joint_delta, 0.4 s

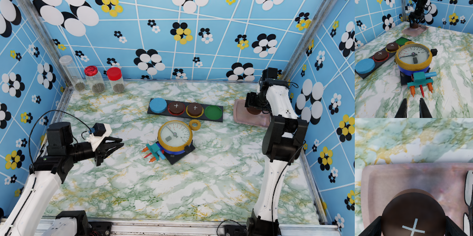R joints -9 137 122 -55 -1 2, 542 -394 62, 34 -5 -94, -20 -98 -2, 74. L joints 3 55 38 -21 59 34, 254 172 215, 44 -84 -33, -89 -46 0, 15. Camera -93 -31 884, 56 1 -83, 2 -100 1

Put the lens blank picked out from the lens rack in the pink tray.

R502508468531512502459 L500500500500500500501
